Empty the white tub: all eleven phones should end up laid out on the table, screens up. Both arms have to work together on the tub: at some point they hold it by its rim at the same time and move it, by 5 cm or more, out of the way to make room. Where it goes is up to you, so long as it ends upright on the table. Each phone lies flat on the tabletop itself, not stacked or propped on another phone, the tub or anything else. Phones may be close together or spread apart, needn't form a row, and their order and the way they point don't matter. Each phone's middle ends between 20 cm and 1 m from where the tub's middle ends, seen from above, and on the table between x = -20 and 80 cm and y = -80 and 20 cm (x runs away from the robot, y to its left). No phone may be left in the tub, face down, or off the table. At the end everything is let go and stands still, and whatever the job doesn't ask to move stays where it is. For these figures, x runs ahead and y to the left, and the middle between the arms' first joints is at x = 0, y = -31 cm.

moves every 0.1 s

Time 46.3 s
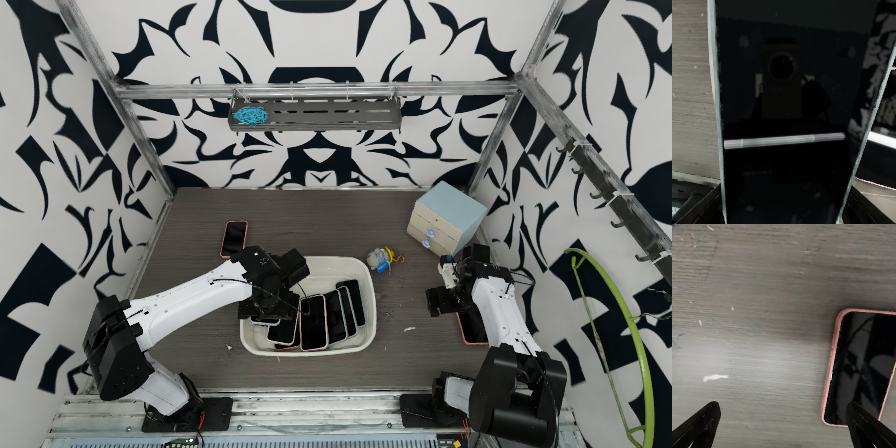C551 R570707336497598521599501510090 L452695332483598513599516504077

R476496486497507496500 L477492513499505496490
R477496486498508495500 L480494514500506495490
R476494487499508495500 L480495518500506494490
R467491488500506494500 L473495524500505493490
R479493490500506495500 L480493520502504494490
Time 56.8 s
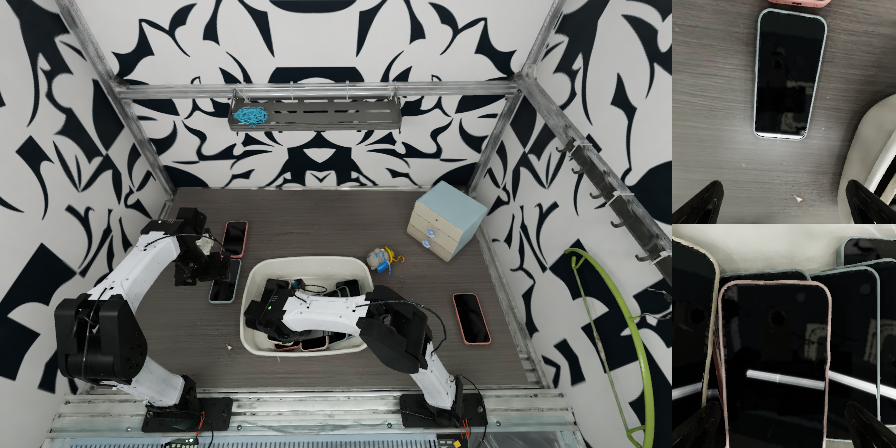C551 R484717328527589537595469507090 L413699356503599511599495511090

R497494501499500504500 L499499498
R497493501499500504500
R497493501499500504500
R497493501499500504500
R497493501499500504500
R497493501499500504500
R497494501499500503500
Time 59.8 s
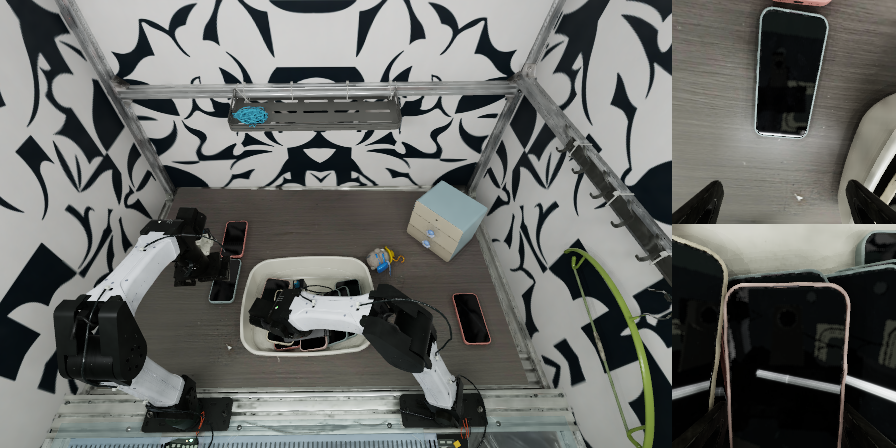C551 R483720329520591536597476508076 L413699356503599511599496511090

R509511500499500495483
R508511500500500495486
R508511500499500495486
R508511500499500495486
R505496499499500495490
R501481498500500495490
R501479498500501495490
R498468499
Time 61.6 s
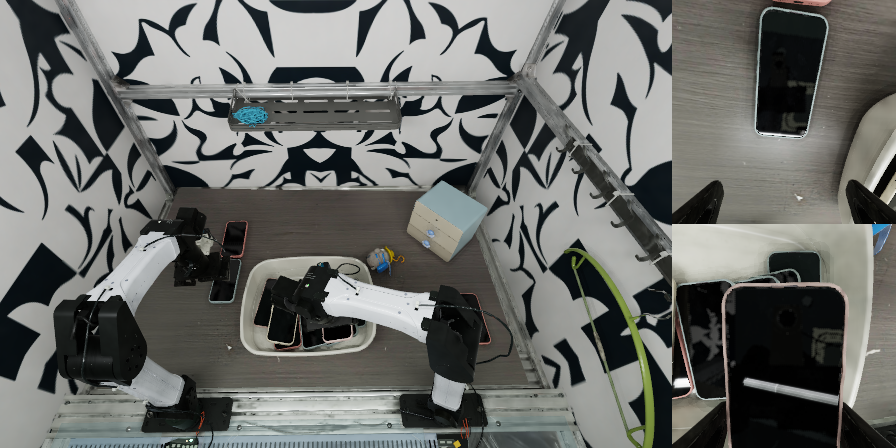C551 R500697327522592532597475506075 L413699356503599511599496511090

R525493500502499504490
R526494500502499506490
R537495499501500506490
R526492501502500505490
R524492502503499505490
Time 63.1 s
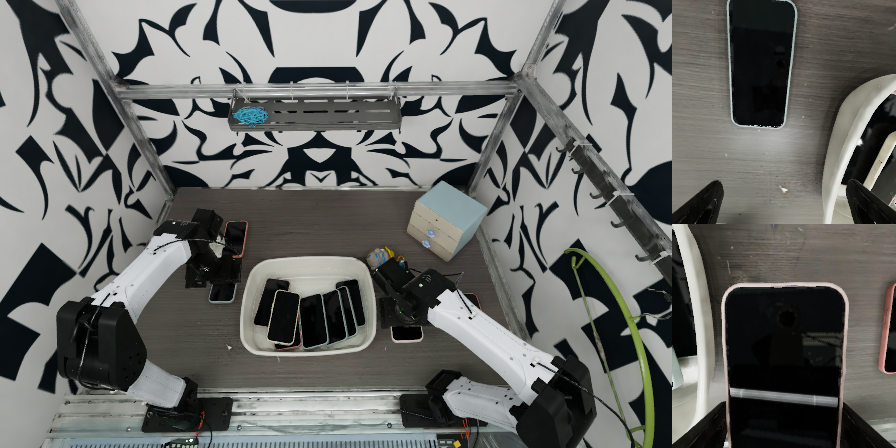C551 R543698326513595527599487500075 L423697353502599510600497508090

R521500514502496504490 L523493490502500503500
R515501520503493505490 L521495490502499505500
R515504526503493505490 L524497489503500507500
R523507532503495505490 L532497486504502509500
R514504527504494504490 L523497490503501507500
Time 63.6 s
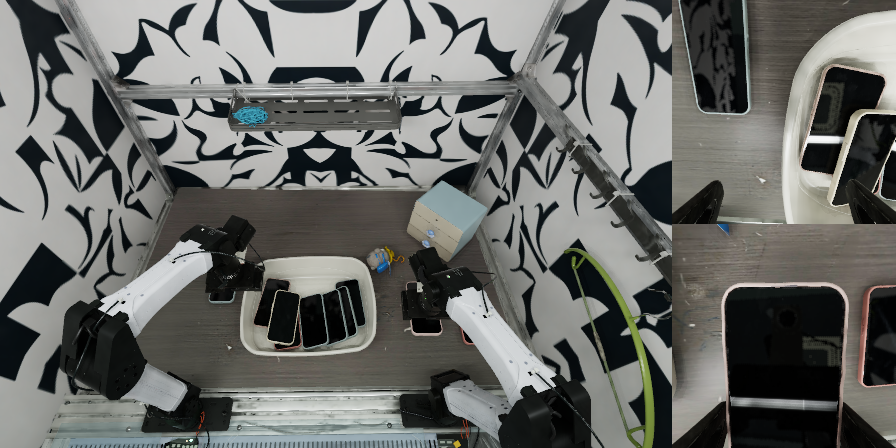C551 R555701332509596525600491497075 L437696348497599513600503501090

R508505532504493504490 L520498491503500508500
R508507538505493505490 L521498492504500510500
R513509545505495506490 L530498490504502511500
R509504539506496504490 L524499494503501509500
R506501543508495504490 L521499495504499509500
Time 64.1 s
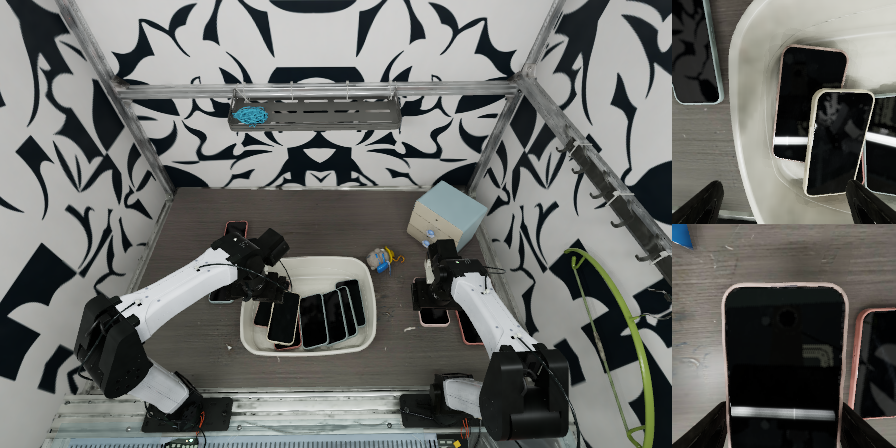C551 R562708339506598521600494499075 L448696343489598516599512496090

R507499548509495504490 L522499494504500510500
R513501555509497505490 L530498492504502511500
R510497547509497504490 L523499494503501508500
R507500544509497503490 L518503494503500508500
R504502541509496503490 L514505494503499508500
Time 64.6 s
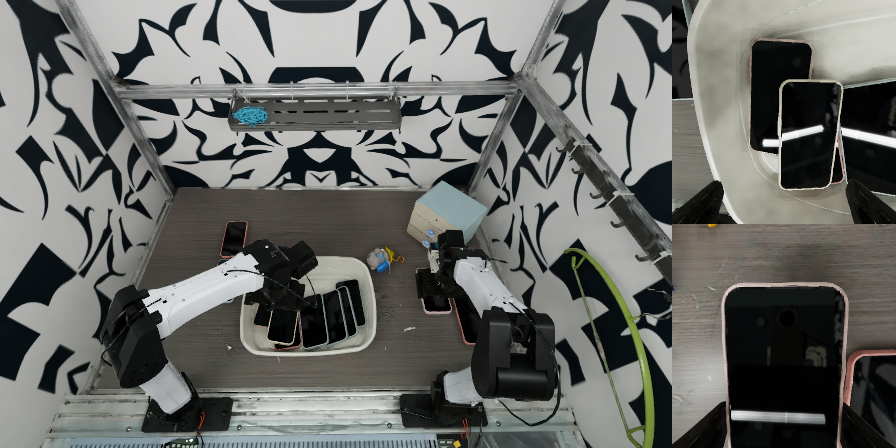C551 R567712350502598521600498500075 L459696339482596520598520493090

R505506540508497503490 L516507495503500508500
R506506537508498503490 L517507495503501507500
R504501534508498502490 L511505497502500505500
R501499530509498502490 L504505500502499504500
R499498527509498502490 L500507501502499503500
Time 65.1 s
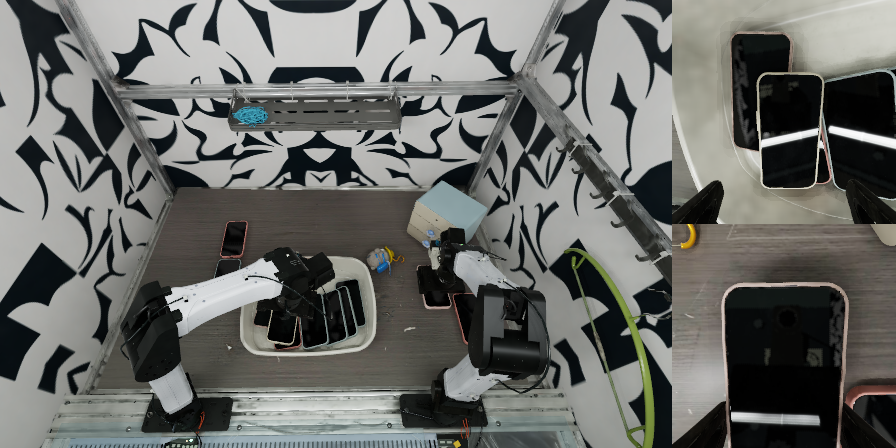C551 R570718356500598521600499501075 L465699337478595521597524492090

R498499522508499502490 L498509502502499503500
R498502519507499502490 L498511501501500504500
R498504516505499502490 L498513501501500504500
R498507514505499502490 L498514501501500503500
R498507512504499502490 L498514501501500503500
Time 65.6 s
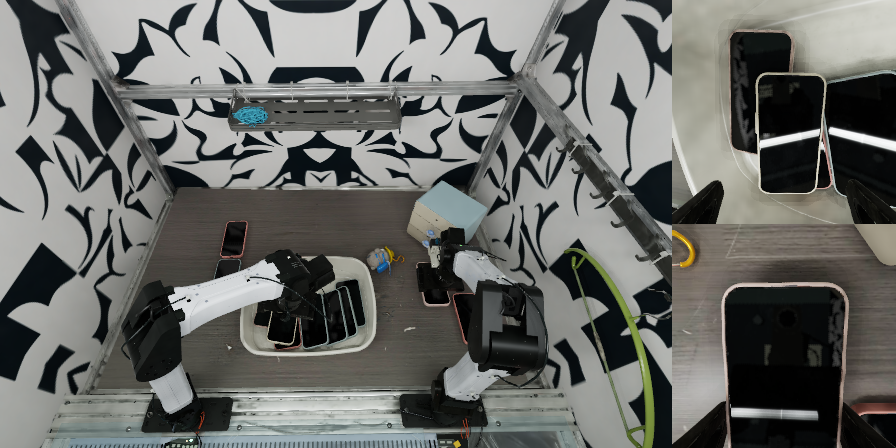C551 R570720359500597524600500501075 L465701337478595522597524493090

R497504511504499501490 L498511501501501503500
R497501512504499501490 L499508501501501503500
R497499512504499501490 L499506501501501503500
R497499511504499501490 L498506501501501503500
R497499511504499501490 L498506501501501503500
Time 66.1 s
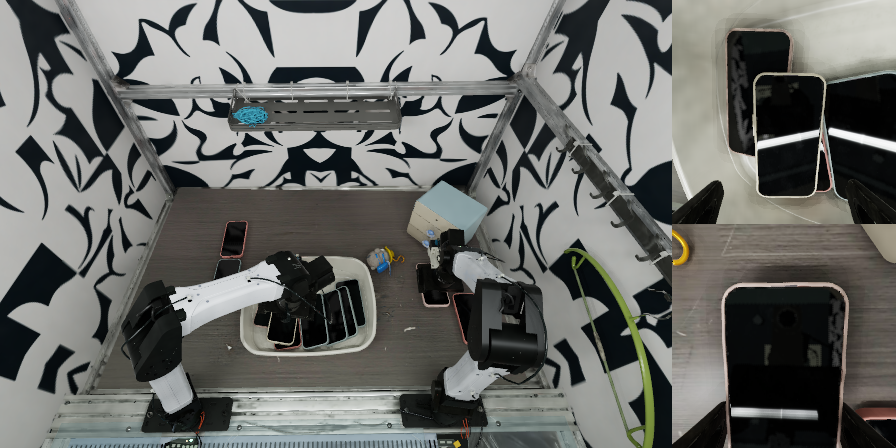C551 R570721359500597524600500501075 L465702337478595522597524493090

R497499511504499501490 L498506501501501503500
R497499510504499501490 L498505501501501504500
R497499510504499502490 L498505500501501504500
R496499510503499502490 L497505500501501504500
R497498510504499501490 L497505500500500504500
R497499510504499501490 L497505500500500503500
R497498510504499501490 L497505500500500503500
R497498510504499502490 L497505500500500503500
R497498510504499502490 L497505500500500503500
R497498510504499501490 L497505500500500503500
R496498510503499501490 L497505500500500503500
R497498510503499501490 L498504500500501503500
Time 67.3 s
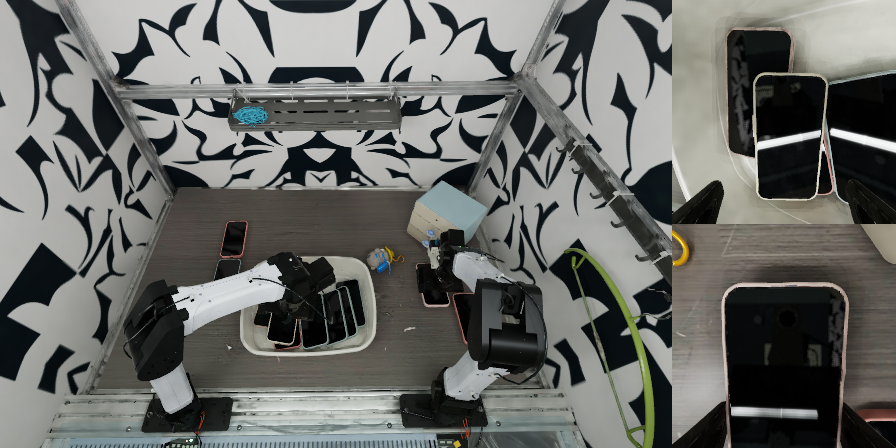C551 R570721359500597524600500501075 L464703337477595522596526493090

R497498510504499501490 L499502500
R496498510504499501490
R497498510503499501490
R497498510503499501490
R497498510504499501490
R497498510504499501490
R497498510503499501490
R497498510503499501490
R496501514505499502490 L502512505501500499500
R495504518507499502490 L504523510502501497500
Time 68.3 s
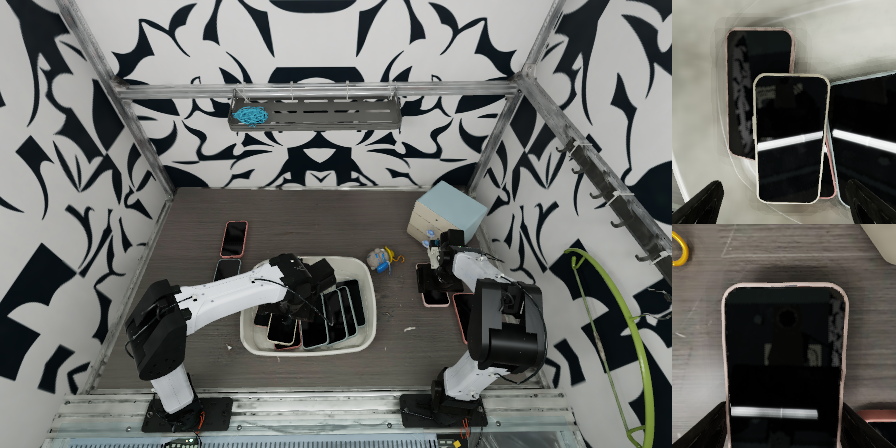C551 R570721359500597525600500501075 L464705337475594523596527492090

R495508519507498502490 L501530510502501498500
R494510518507498502490 L500530510
R494509517507498503490 L500523509502500497500
R494508516507498503490 L499519509502499497500
R493507515506498503490 L499515507
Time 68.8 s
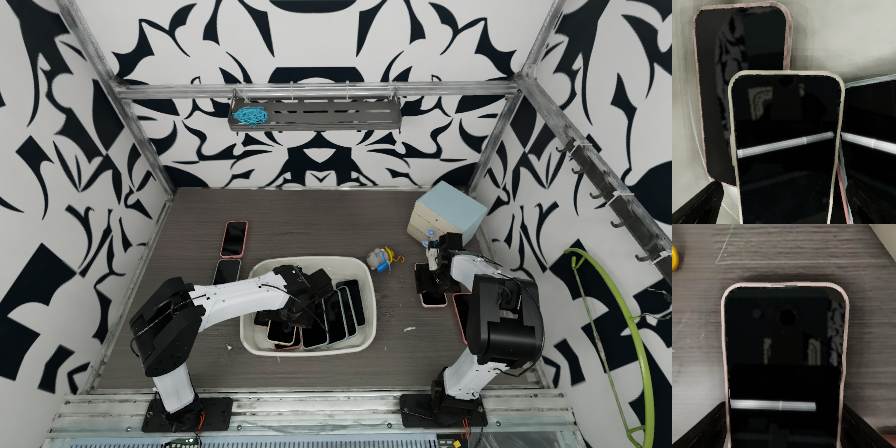C551 R570725361499596528600500502075 L462715337475594523596527492090

R494507513505498502490 L499514506501500499500
R494506511503498502517 L499510505
R494506508502498502517 L498507504500500499500
R494505508502498502513 L498504504500499499489
R494505505 L498504504500499499489
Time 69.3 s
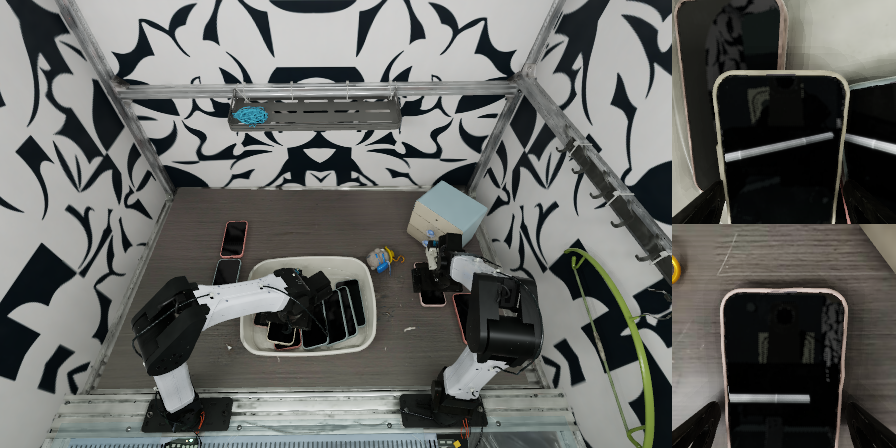C551 R570726363499595530600500502090 L463718338476594523596527491083

R494505505 L497503503500499500494
R494505504 L495502503
R494505504 L495502503
R494505504 L495503503
R494505504 L495502503500499501480
R494505504 L495502503500499501480
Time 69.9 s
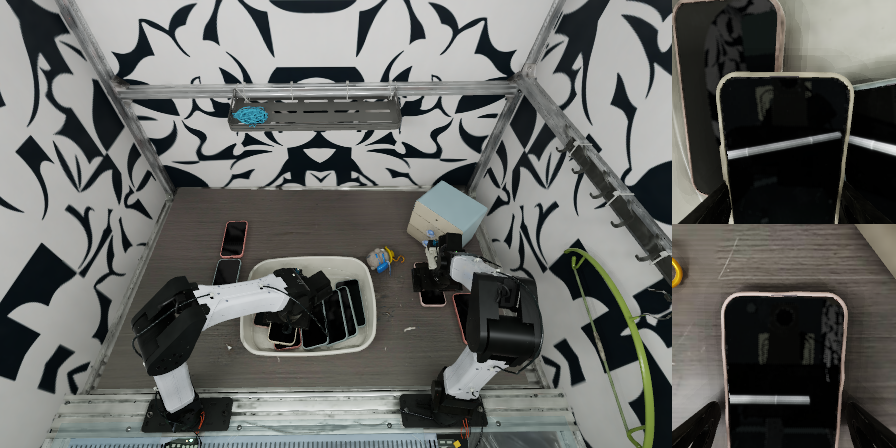C551 R570726364499595531600500502090 L463718338476594523596526491074

R494505503 L495503502500499501487
R495505501 L495503502500499501487
R496505499 L495502502500499501487
R497496497 L498489502
R497488496 L501475501
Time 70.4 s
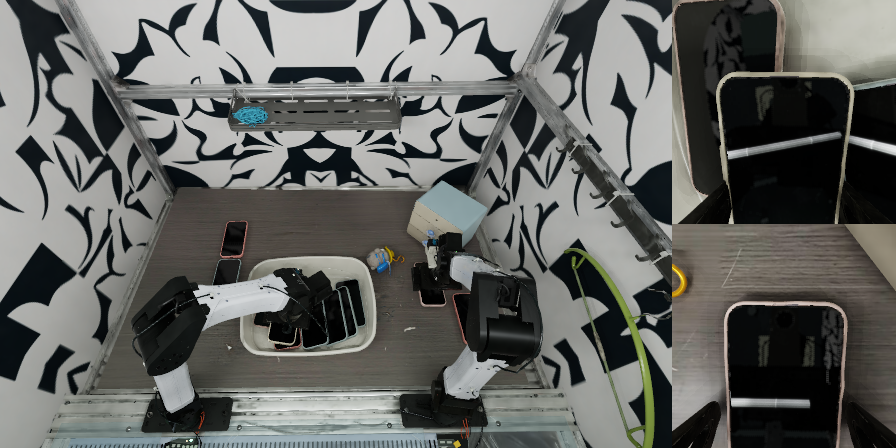C551 R570726364498595532600501503090 L463718338476594523596527491074

R497472494497500501500 L502453502500499500490
R498456493497500501500 L503434504500498497490
R500441493 L486431508501497495490
R501433491501500499500 L467434510500497494490
R500445487 L452452511499497495490
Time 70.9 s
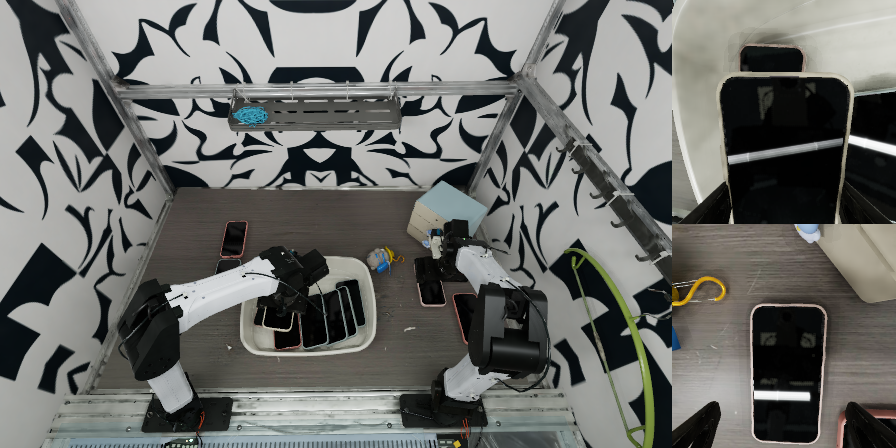C551 R569711364497595531600502503090 L459699342477595523597524494074

R500460485 L451468513498499495490
R500471484496500499500 L458482513499501494490
R501479488497501499500 L474490506498503495490
R502481494 L476492509500504494490
R502484497 L475491514502503492490
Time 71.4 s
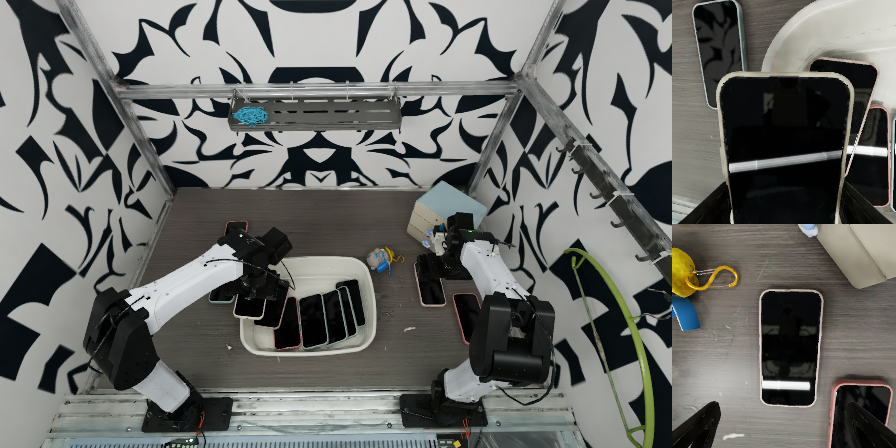C551 R569705359497597526600502504090 L442696346478596518597523497074

R502485499 L468490517502502491490
R502485501503501499500 L477488515503502491490
R503484502504501498500 L480488516504503491490
R503484503504501498500 L478490517504504491490
R503484503504501498500 L470491520504503490490
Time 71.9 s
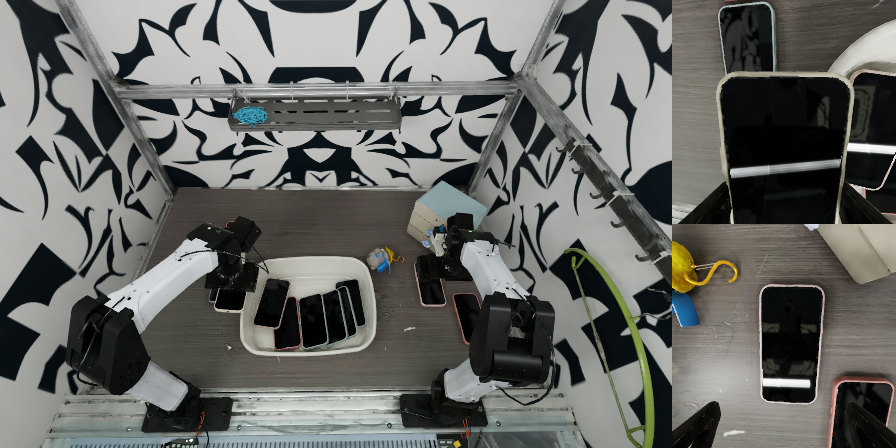C551 R569705359497597525600503504090 L428696351482597515598519499074

R503484503504501498500 L478489517505503492490
R503484503504501498500 L480491517506504492490
R503484503504501498500 L480492519506505491490
R503484503504501498500 L471494522506503490490
R502486503504501499500 L477492520507502492490
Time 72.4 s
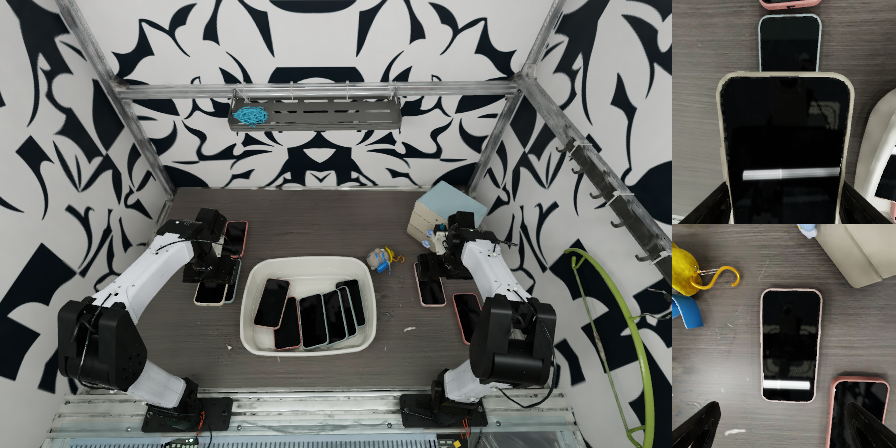C551 R569703359497596527600502504090 L414696355486598514599514502074

R502491501 L481497520507504492490
R501497500 L481503522507505492490
L474508525506504492490
L479505522506502494490
L482508523506504494490
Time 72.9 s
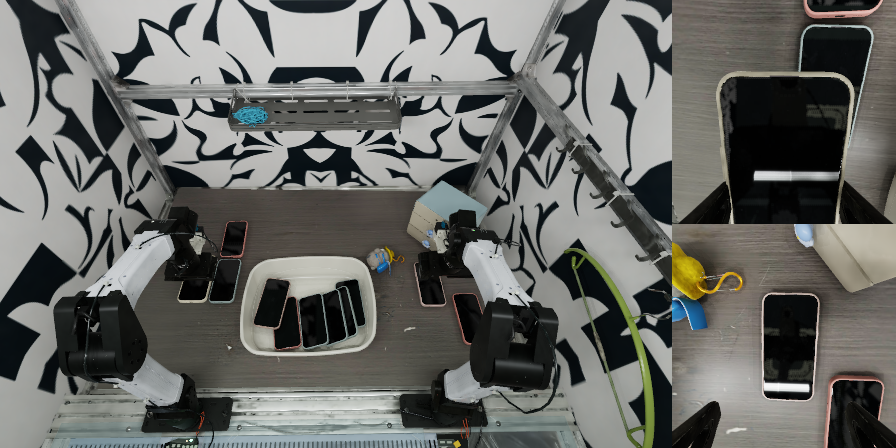C551 R569701360497596528600502504090 L402700359490599513600510503074

L481509524507504493490
L474515527507503492490
L479510523507502494490
L484511522507503495490
L489511522508504495490
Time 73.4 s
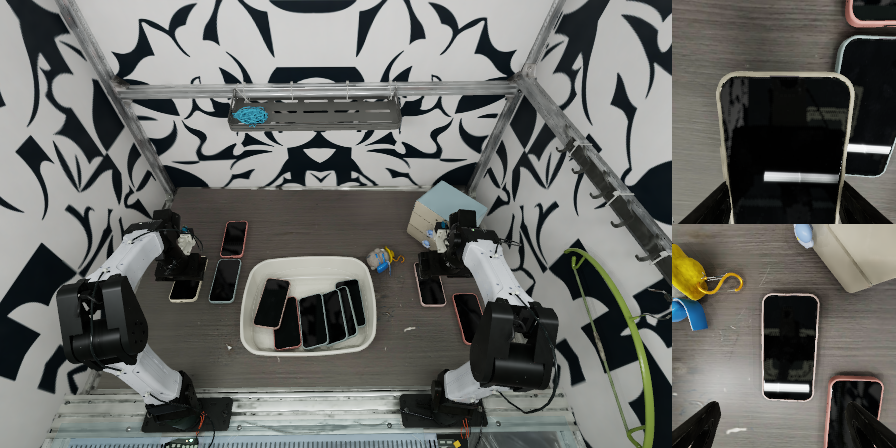C551 R569701360497596529600502504090 L393708363494599512600506502074

L489514522508503494490
L487514520507502495490
L490508519508502496490
L496505518509502496490
L499503516509502496490
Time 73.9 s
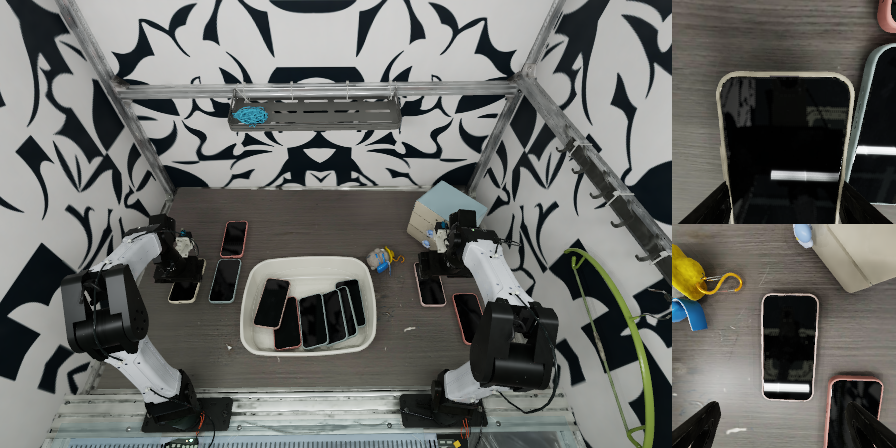C551 R569701360497596529600502503090 L389715365496599512600503502074

L501504514508502497490
L500504514507501497490
L500503514507501497490
L500503515507501497490
L500502514507501497490
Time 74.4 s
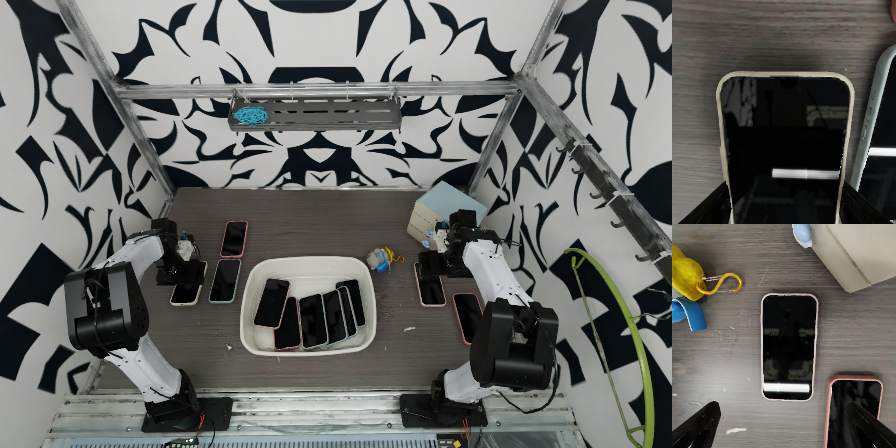C551 R569701360497596529600502503090 L389718365497599513600503501074

L500499513507501497490
L501496513507501497490
L501495513507501497490
L501494512507501497490
L501494512507501497490
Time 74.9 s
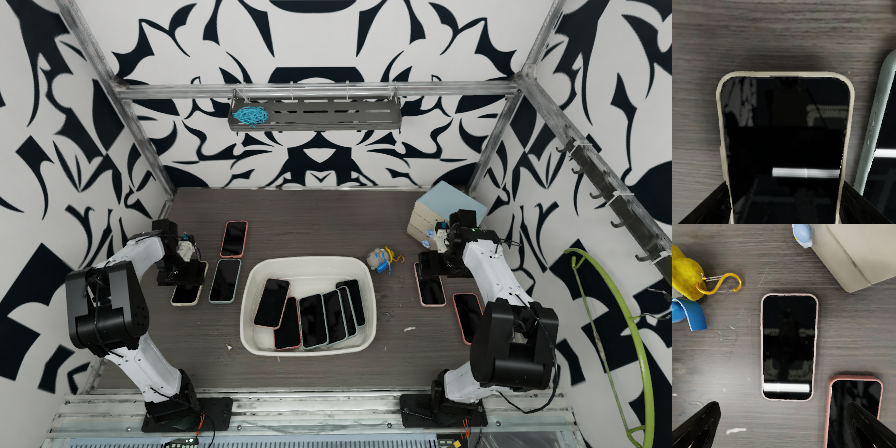C551 R569701360497596529600502503090 L388719365497599513600503501074

L501494511506501497490
L501494512506501497490
L501494512506501497490
L501494512506501497490
L501493512507501497490
L501493512507500497490
L501493511506500497490
L501494510505500497490
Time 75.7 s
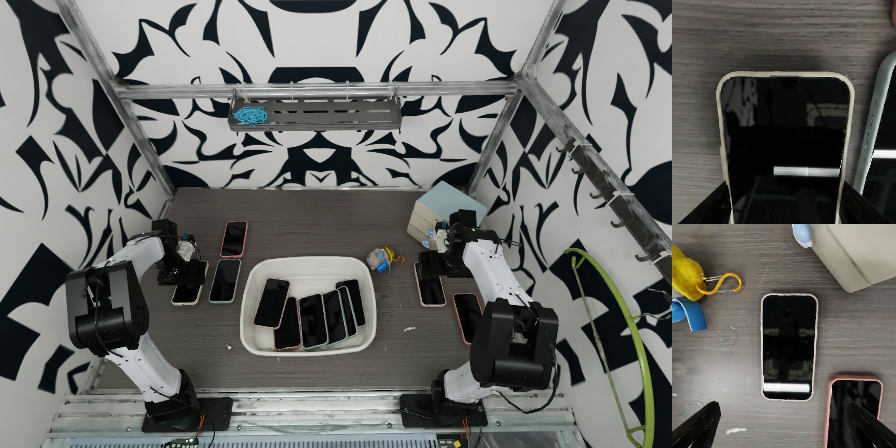C551 R569701360497596529600502503090 L389720366498599514600502500074

L500494509505500498490
L500494509505500498490
L500494509505500498490
L500494509505500498490
L500494509505500498490
L500494509505500498490
L500494508505500498490
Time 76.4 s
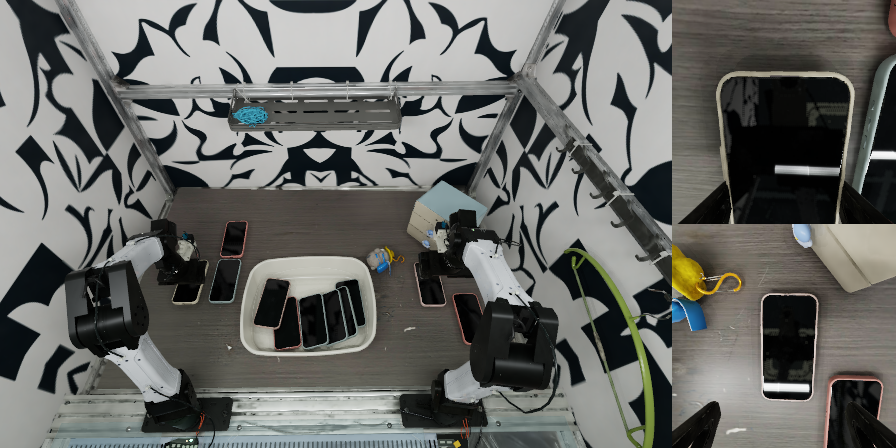C551 R569701360497596529600502503090 L389719367499599516600501501074

L500494507504501499490
L500495505
L500495504
L500495503
L500495503
L500500505
L501505507503500500490
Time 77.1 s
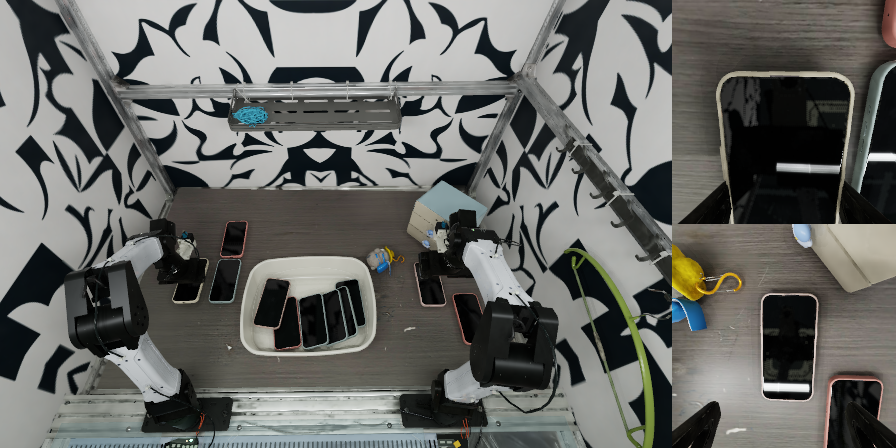C551 R569701360497596528600502503090 L389719368500598518600500500074

L501509506
L503514503
L504517500499500500490
L504516499
L502510500499499500517
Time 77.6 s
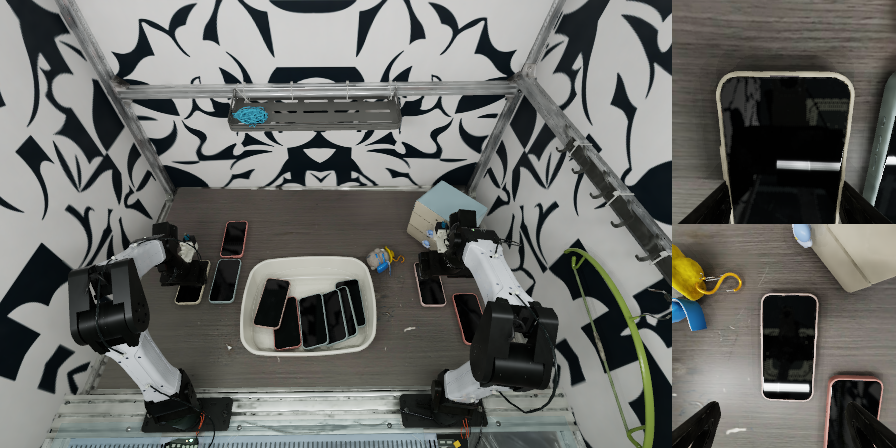C551 R569701360497596528600502503090 L389723368499598518600501500075

L502506499499499500517
L502503499499499500514
L502504498
L503492497
L503480497
L515465494497500500500
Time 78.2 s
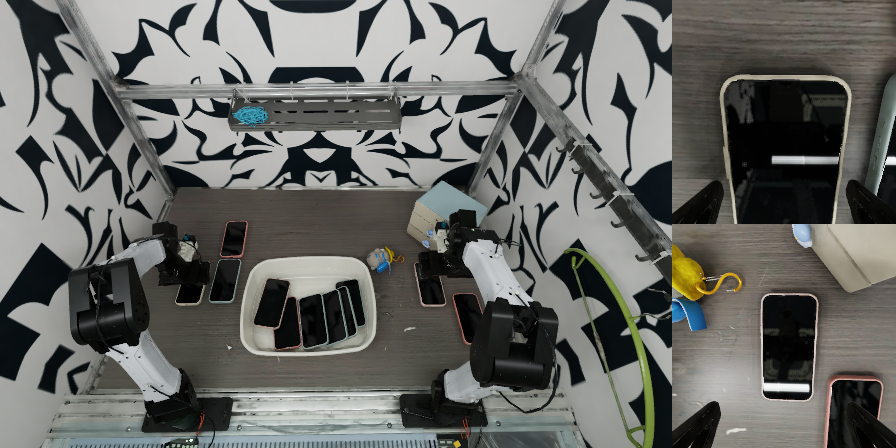C551 R569701360497596528600502503090 L389722369500598518600500500090

L528451491497501501500
L545448484496502503500
L553452477494502504500
L548464473492500504500
L539472473491498505500
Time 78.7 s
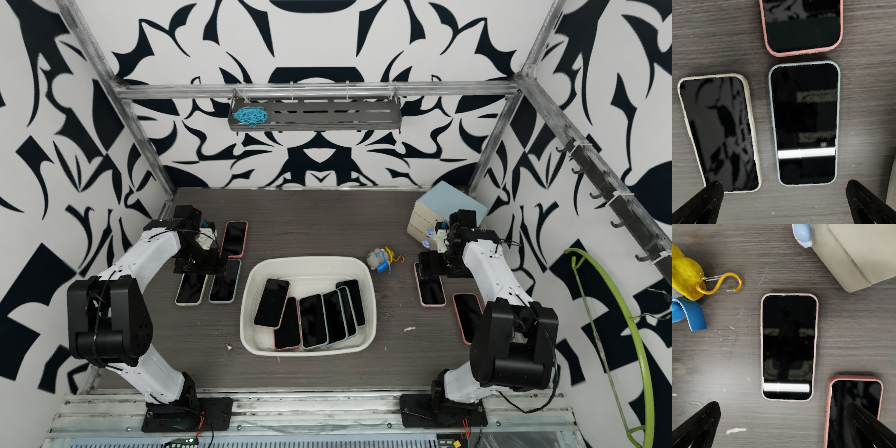C551 R569701360497596528600502503090 L408705367500598517600501492090

L532475475492497506500
L532477477493497506500
L534478478494498506500
L534479478495498506500
L520484482496497506500
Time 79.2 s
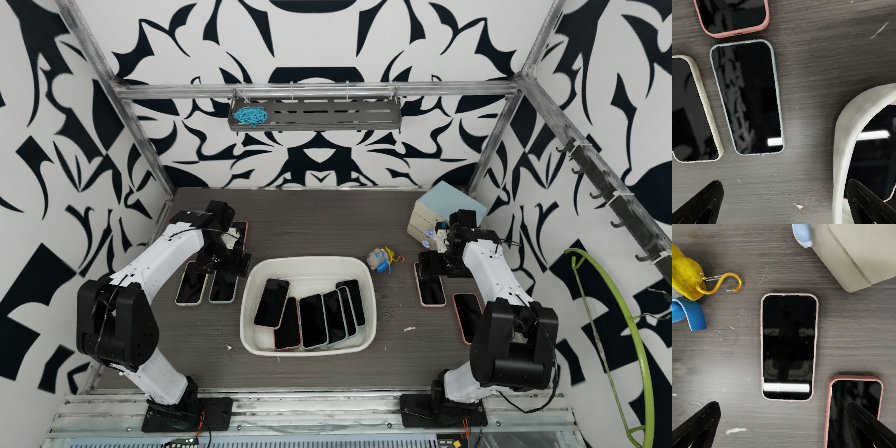C551 R569701360497596528600502503090 L425698361498599511599504487090

L520489483496497506500
L523492483496497507500
L531493482495498507500
L523496485496499506500
L521500485495498507500
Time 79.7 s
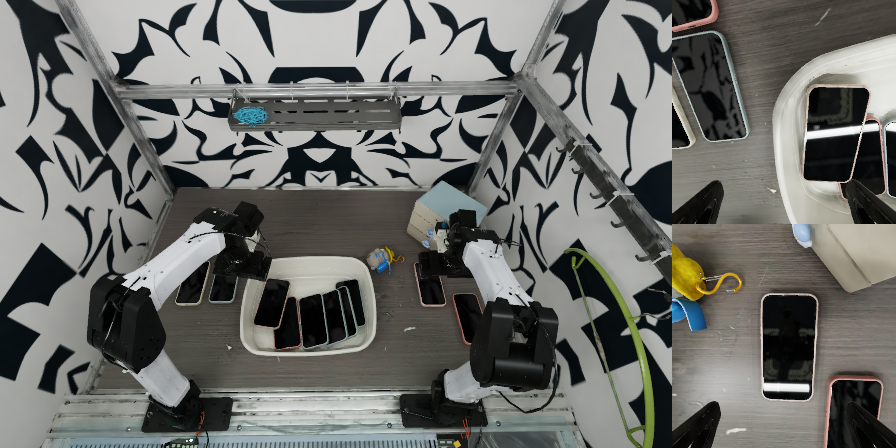C551 R569701360497596528600502503090 L438695357496600509599506485090

L523502484495498507500
L531501484495498508500
L523501486496498507500
L516508488496497507500
L510513489496497507500
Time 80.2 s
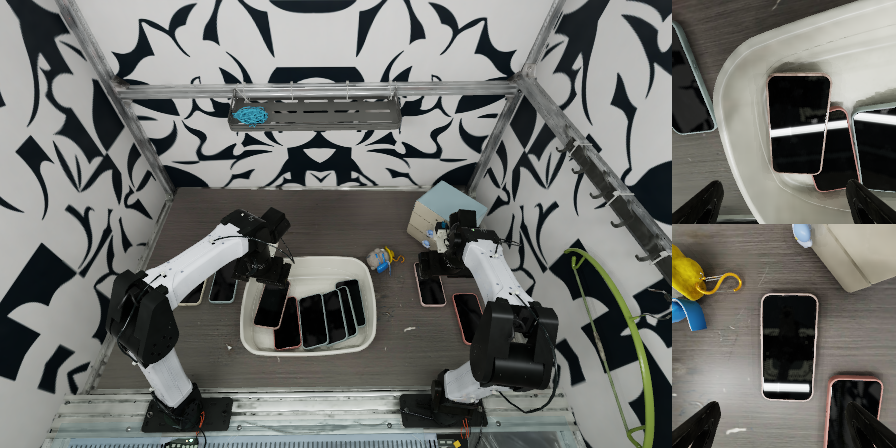C551 R569701360497596528600502503090 L450697353493600505598508483090

L512516490496498507500
L513515490497499506500
L510511493499499505500
L503510497500498505500
L498512498500498504500
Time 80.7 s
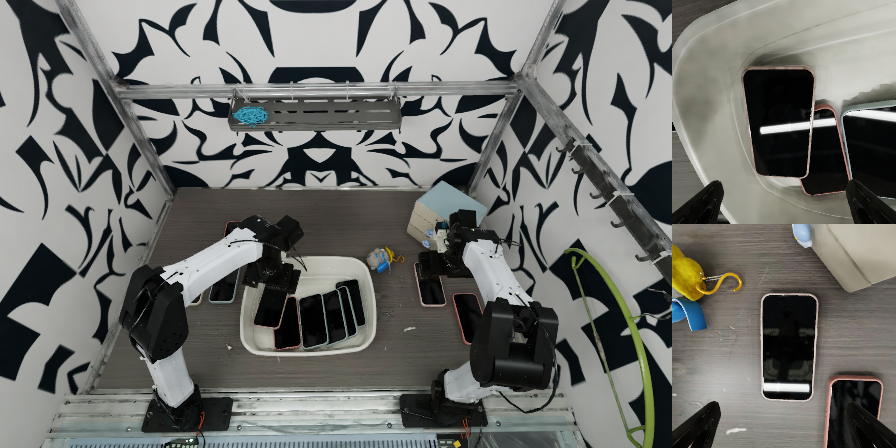C551 R569701360497596528600502503090 L456701351491600503598509482090

L496514498499498505500
L494515496499498505500
L494515496499499505500
L493516496499499505500
L494514497499499505500
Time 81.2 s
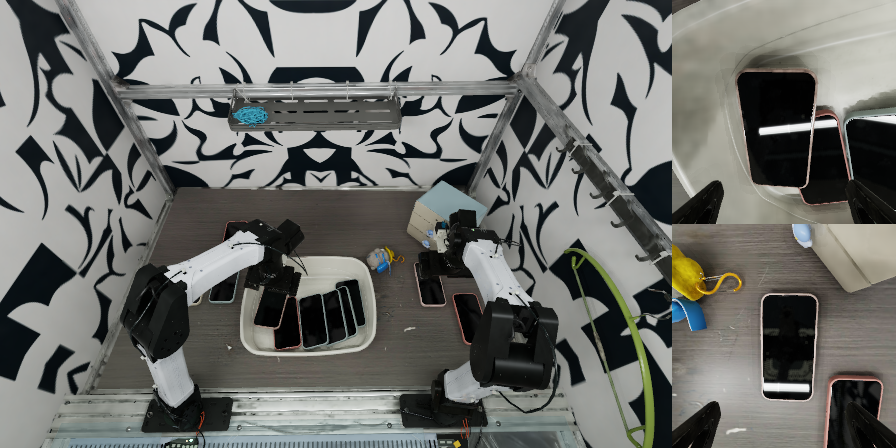C551 R569701360497596528600502503090 L456705351491600503598509483090

L494511497499499505500
L494508497499499505500
L493507496499499505500
L493507495498499505500
L492507495498499506500
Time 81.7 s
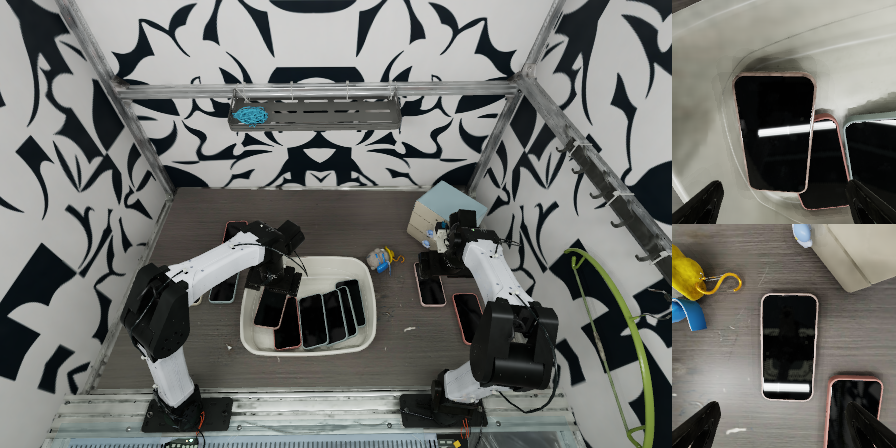C551 R569701360497596528600502503090 L456706351492600503598509483090

L492506495498499506500
L492506495498499506500
L493506495498499506500
L492506495498499506500
L492506495498499506500
L492506495498499505500
L492506495498499505500
L492506495498499506500
L493506495498499506500
L492506495498499506500
L492506495498499505500
L493505495498499505500
L493505495498499505500
L492505495498499505500
L492505495498499505500
L493505495498499505500
L493505495498499505500
L492505495498499505500
L492505495498499505500
L492505495498499505500
L494505508505500505500
L495506520512501504500
L495505520512501503500
L496509521515501502500
L496510521517502501500
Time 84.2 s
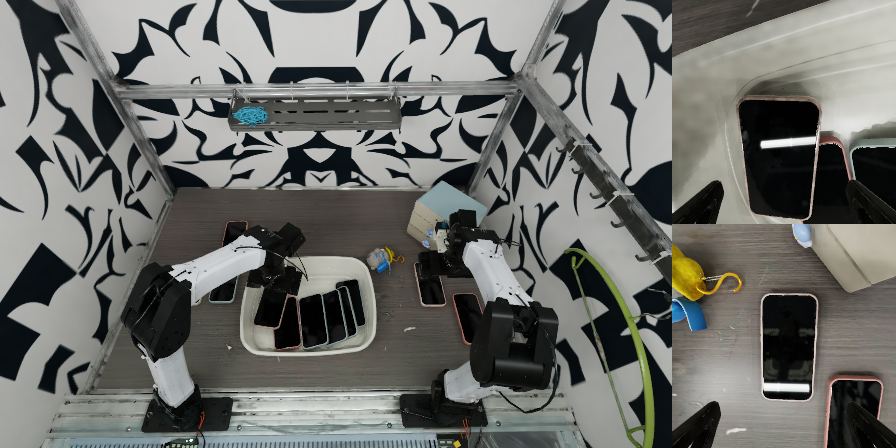C551 R569701360497596528600502503090 L455710355490599513598512484090

L497510521519502501500
L498501520517502500500
L500498518514501499500
L501498514511501499500
L499501509508501500500
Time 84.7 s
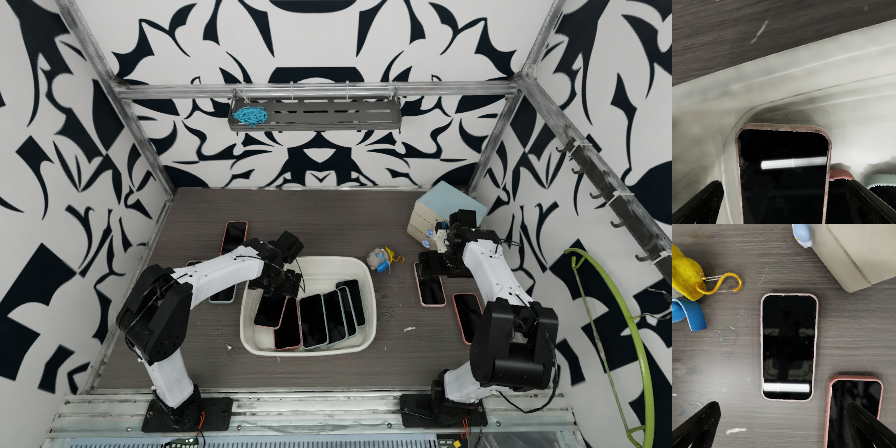C551 R569701360497596528600502503090 L455715359491597525598513484090

L498501507507501500500
L497501506506501500500
L497501505506501500500
L497501505505501501500
L498498505505500501500
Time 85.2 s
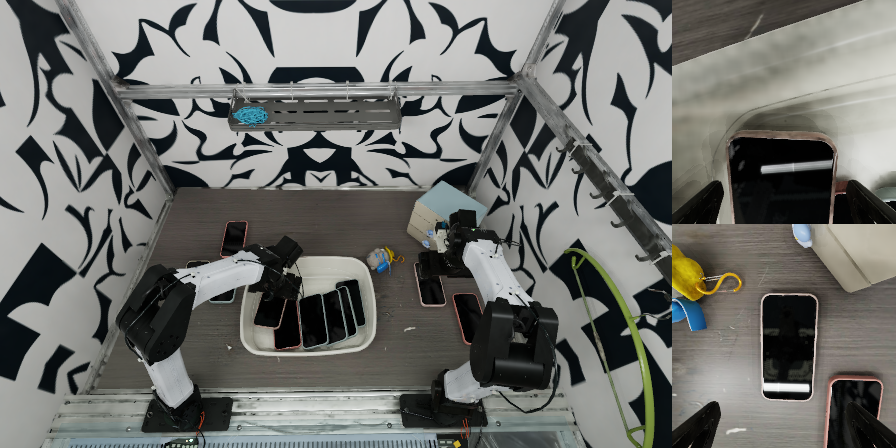C551 R569701360497596528600502503090 L455718359492596527598513484090

L498495505505500501500
L497495504504500501500
L496495502503500502500
L496495502503500502500
L496494501503500502500
L496495502503500502500
L496495502503500502500
L496495501503500502500
L496495501503500502500
L495495501
L495495502
L495494502
L496494502
L496494501
L496494501
L496494501
L496494502
